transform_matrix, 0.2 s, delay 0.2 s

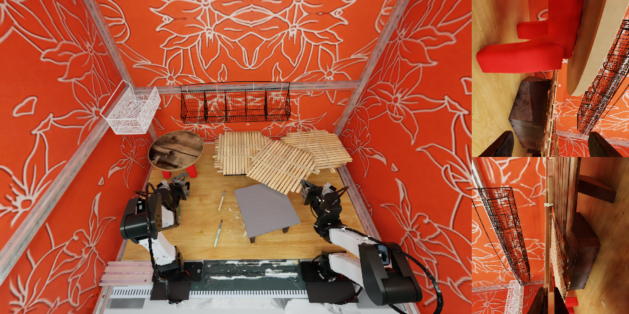R 330 -250 164, 96 25 -11, -12 0 -99, 6. L 385 311 123, 96 -26 -12, 13 3 99, 68. Camera -159 35 909, 66 2 -75, 0 -100 -3
right matrix: 0.247 -0.115 0.962 0.330 -0.969 0.003 0.249 -0.250 -0.032 -0.993 -0.111 0.164; gripper: 0.006
left matrix: 0.254 0.128 0.959 0.385 0.965 0.029 -0.260 0.311 -0.061 0.991 -0.116 0.123; gripper: 0.068

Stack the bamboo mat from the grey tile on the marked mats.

right matrix: -0.389 -0.036 0.920 0.385 -0.921 0.032 -0.388 -0.321 -0.015 -0.999 -0.046 0.181; gripper: 0.000
left matrix: 0.309 0.234 0.922 0.375 0.949 -0.018 -0.313 0.186 -0.057 0.972 -0.228 0.109
